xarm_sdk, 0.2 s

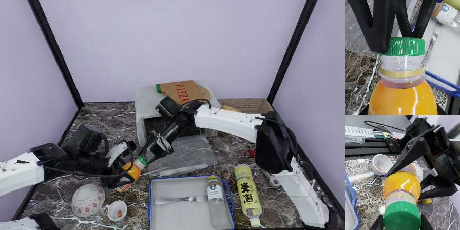R 218 117 162, -51 73 -46, 47 68 56, 39. L 178 175 127, 18 -67 -72, -87 -46 20, 61. Camera -159 22 684, 75 0 -66, -2 -100 -2
right.set_servo_cartesian([218.5, 117.4, 161.9, 129.3, -43.7, -174.5])
right.set_gripper_position(345)
left.set_servo_cartesian([178.1, 174.6, 127.4, 164.3, -41.4, -51.5])
left.set_gripper_position(537)

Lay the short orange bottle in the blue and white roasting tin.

right.set_servo_cartesian([214.2, 123.6, 157.8, 156.0, -59.8, -208.1])
right.set_gripper_position(312)
left.set_servo_cartesian([182.2, 171.5, 131.5, 165.0, -43.3, -51.9])
left.set_gripper_position(180)
